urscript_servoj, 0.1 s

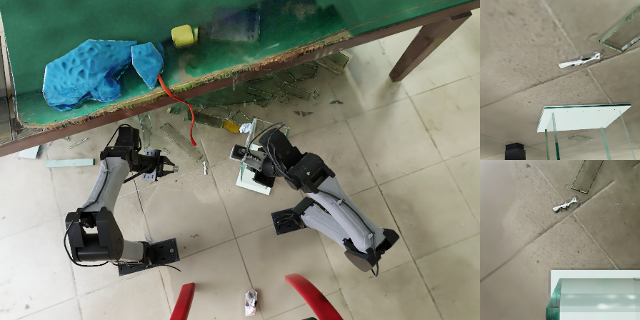R joints 28 56 65 -68 -16 -25, 176 -126 304, 30 49 -82, 85 -52 -1, 6. L joints -12 96 63 -54 35 -81, 271 131 150, -8 -55 -83, 93 -33 13, 22. Camera -1 -48 1160, 23 -6 -97, -24 -97 0
servoj([0.4929, 0.9764, 1.1430, -1.1835, -0.2858, -0.4388]) # right
rq_move(239) # right
servoj([-0.2063, 1.6761, 1.0962, -0.9351, 0.6046, -1.4121]) # left
rq_move(195) # left

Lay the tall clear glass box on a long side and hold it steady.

servoj([0.5144, 0.9880, 1.1791, -1.2027, -0.2702, -0.3837]) # right
rq_move(255) # right
rq_move(208) # left
